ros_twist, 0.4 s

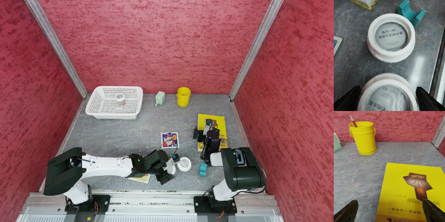R 386 -295 85, 94 -3 -33, -2 -100 3, 93. L 148 -86 60, 22 -58 -78, -93 -36 0, 85. Camera -118 -66 866, 63 0 -78, 1 -100 1

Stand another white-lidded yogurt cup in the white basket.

right_twist: {linear: {x: 0.000, y: 0.000, z: 0.000}, angular: {x: 0.00, y: 0.00, z: 0.00}}
right_gripper: {position: 0.093}
left_twist: {linear: {x: 0.000, y: 0.000, z: 0.000}, angular: {x: -0.01, y: -0.01, z: 0.00}}
left_gripper: {position: 0.074}
